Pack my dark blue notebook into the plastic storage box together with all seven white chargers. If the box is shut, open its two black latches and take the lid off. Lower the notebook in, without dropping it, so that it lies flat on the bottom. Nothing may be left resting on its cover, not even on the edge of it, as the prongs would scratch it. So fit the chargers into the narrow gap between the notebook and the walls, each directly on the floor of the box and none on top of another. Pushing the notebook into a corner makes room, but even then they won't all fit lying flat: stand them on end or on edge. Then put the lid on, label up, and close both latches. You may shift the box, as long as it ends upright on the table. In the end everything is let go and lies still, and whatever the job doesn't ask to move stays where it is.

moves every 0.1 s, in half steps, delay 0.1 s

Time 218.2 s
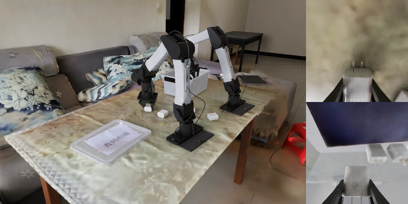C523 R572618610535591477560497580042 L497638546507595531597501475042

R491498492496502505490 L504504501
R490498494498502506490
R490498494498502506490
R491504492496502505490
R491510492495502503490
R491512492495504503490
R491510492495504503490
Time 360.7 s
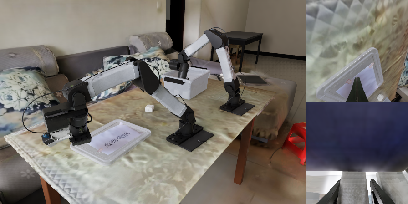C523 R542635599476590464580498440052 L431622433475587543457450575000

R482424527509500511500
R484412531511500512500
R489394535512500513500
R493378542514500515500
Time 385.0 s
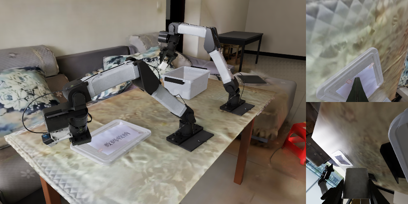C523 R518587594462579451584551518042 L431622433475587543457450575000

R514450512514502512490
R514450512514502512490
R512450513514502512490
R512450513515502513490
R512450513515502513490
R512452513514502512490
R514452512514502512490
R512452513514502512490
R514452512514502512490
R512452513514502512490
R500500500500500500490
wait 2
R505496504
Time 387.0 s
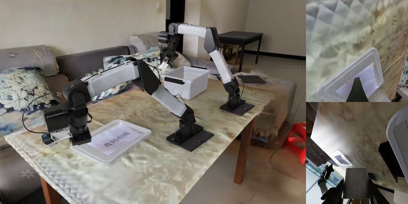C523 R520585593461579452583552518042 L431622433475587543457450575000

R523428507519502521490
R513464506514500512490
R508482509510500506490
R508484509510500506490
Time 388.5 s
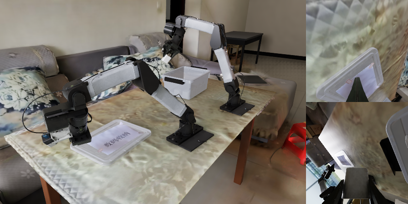C523 R522577594454579459579557522042 L431622433475587543457450575000

R503490500
R503490500
R503490500
R503490500
R503490500
R503490500
R501494498
hold
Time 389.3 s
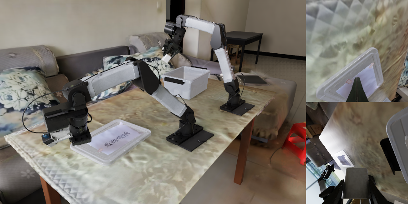C523 R523576594453579459578558523042 L431622433475587543457450575000

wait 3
R493510502495500496490
R484532507492500491490
R478542507490500487490
R477542509490500487490
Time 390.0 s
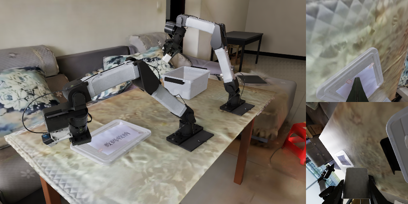C523 R522576595454579459579557522042 L431622433475587543457450575000

R484536507491500489490
R488524505495502493490
R489516504
R490516502495500496490
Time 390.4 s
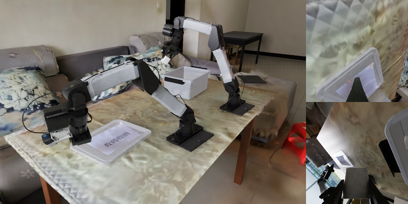C523 R521579595456579457580556521042 L431622433475587543457450575000

R489516504495502496490
R489516504495502496490
R489516504495500496490
R489516504495500496490
R489516504
R490516502495500496490
R489516504
R490516502
R492514501
R492514501
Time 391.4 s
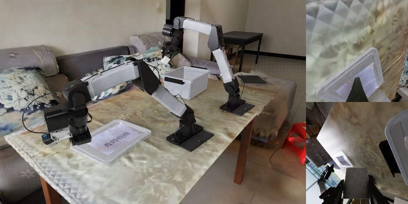C523 R521579595456579457580556521042 L431622433475587543457450575000

R492514501
R493514502
R493514502
R493514502
R492514501
R492514501
R494512500
R494508500
R494508500
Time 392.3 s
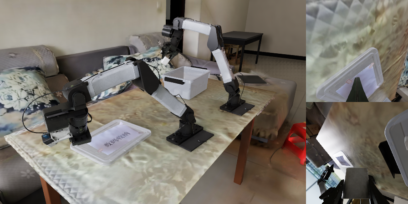C523 R521580596457579457581555521042 L431622433475587543457450575000

R494508500
R496508499
R496508499
R494508500
R496508499
R494508500
R497508500
R496508502
R502508510493516489490
R510508519490530481490
R518512526487542476490
R522514532485548471490
R527514533485552471490
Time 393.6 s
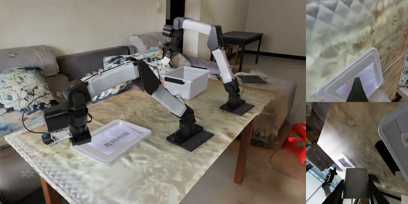C523 R522581599457581460587549507042 L431622433475587543457450575000

R529516530483552470490
R532516527483554470490
R533514526486554473490
R536514526488556474490
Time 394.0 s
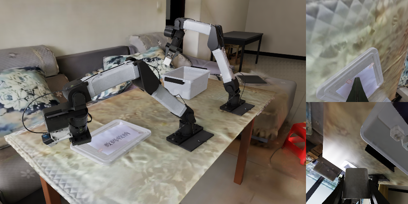C523 R525584604460584463591536482042 L431622433475587543457450575000

R535508527490556475490
R536510526491556477490
R536516526490556478490
R537536524490556478490
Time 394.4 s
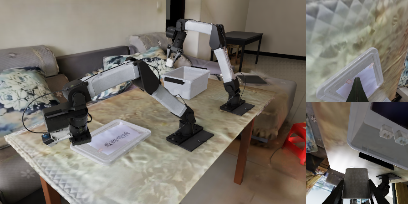C523 R529587608461587469587525458042 L431622433475587543457450575000

R537550524490556478490
R528566516492544482490
R519576508493534486490
R516554500495522490490
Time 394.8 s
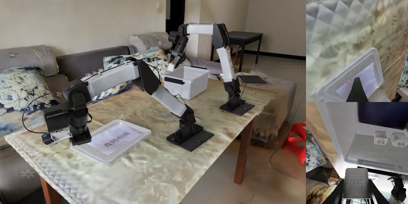C523 R532598612460588475578518440042 L431622433475587543457450575000

R509550492495516490490
R500548494500510494490
R501538493500508494490
R503538490498506493490
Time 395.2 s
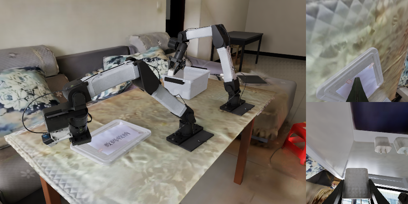C523 R532607612461589475575515435042 L431622433475587543457450575000

R499540489498506496490
R500538487498504496490
R502538486498504493490
R502534488498504493490
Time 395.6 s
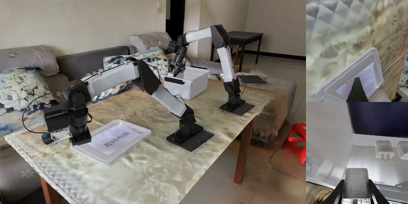C523 R531611612460589476574516435042 L431622433475587543457450575000

R503532487498502493490
R505534488497502492490
R503534490498502493490
R503536490498502493490
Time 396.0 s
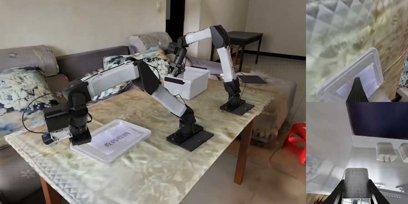C523 R530613612460588477574516435042 L431622433475587543457450575000

R508536488497502492490
R508536488497504492490
R506534490497504492490
R506530490497502492490
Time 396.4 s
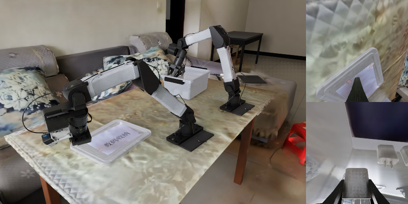C523 R531616612460589477574516435042 L431622433475587543457450575000

R506526490495502493490
R503524490495502493490
R506524490497502492490
R506524490497502492490
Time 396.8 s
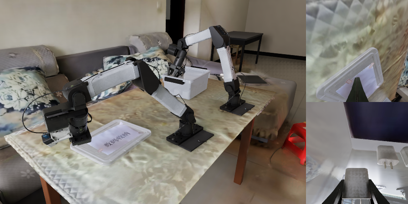C523 R531616612460589477574516435042 L431622433475587543457450575000

R505524491497502492490
R506524490495502493490
R505524488495502493490
R506524490497502492490
R505524491497502492490
R505524491497502492490
R505524491495502493490
R505524491495502493490
R505524491497502492490
R505524491497502492490
R508532488495504490490
R507536485495504488490
R510542482493504486490
R509538484493504486490
R509536487493504489490
R505522491497502492490
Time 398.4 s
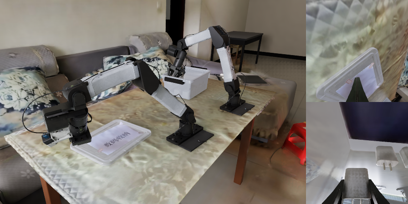C523 R531617611461589476574514434042 L431622433475587543457450575000

R503510497498500496490
R503510497
R503510497
R503510497
R503510497
R503512497
R503510497
R503510497
R503510497
R501510496
R501510496
R501510496
R501510496
R501510496
R501510496
R502512494
R502510494
R501508496
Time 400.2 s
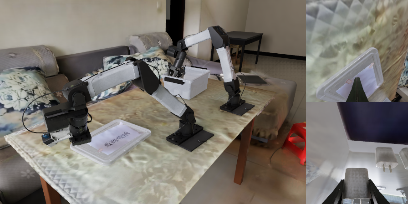C523 R531618611462589476574514434042 L431622433475587543457450575000

R503506497
R503504497
R503504497
R501504498
R501504498
R501504498
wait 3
R500506497
R498510496
R497520492
R495532490
R495540488
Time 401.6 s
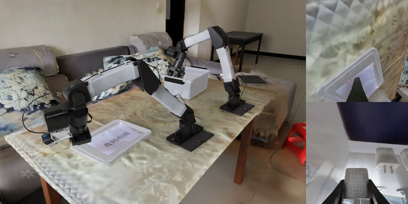C523 R530620611462589476574514435042 L431622433475587543457450575000

R498542487
R498538487
R499536489
R502534491
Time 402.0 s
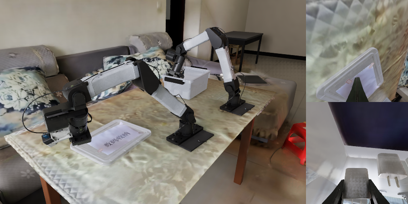C523 R529626610463590477574514434042 L431622433475587543457450575000

R502532491
R504530493
R504526493
R504520493
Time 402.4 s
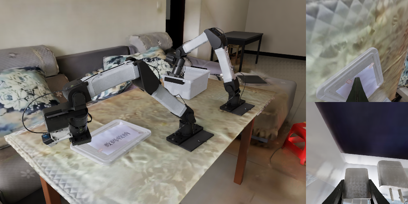C523 R530630610463590477574513434042 L431622433475587543457450575000

R502520494
R504520495
R504518495
R504516495
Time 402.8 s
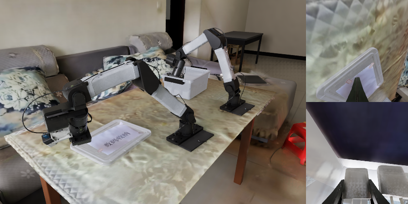C523 R530633609464590477574513434042 L431622433475587543457450575000

R503512497
R503510497
R503508497
R503506497
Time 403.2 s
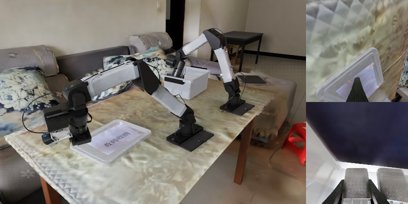C523 R530633609464590477574513434042 L431622433475587543457450575000

R503506497
R501504496
R503502497
R501502496
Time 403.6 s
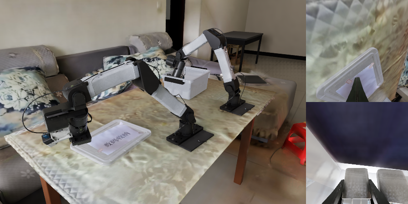C523 R530634609463590477574513434042 L431622433475587543457450575000

R501502496
R501502496
R501502496
R501502496
R501502496
R501502496
R501502496
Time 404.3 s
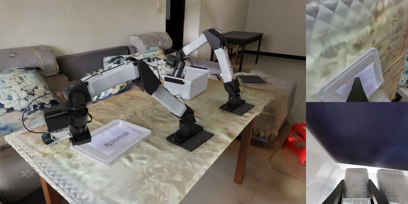C523 R530634609463590476574513434042 L431622433475587543457450575000

R501502496
R501502496
R501502496
R501502496500500500514
R501502496500500500510
R503500497498500499505
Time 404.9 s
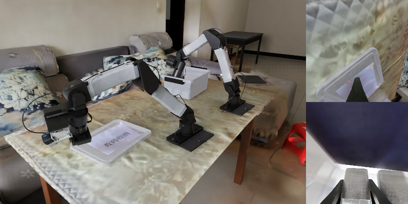C523 R531635609463590476574512434052 L431622433475587543457450575000

R497494500
R496492502
R496492502
R496492502
R496492502
R496492502
R492482506503500503500
R487472512505500504500
R485456514505500507500
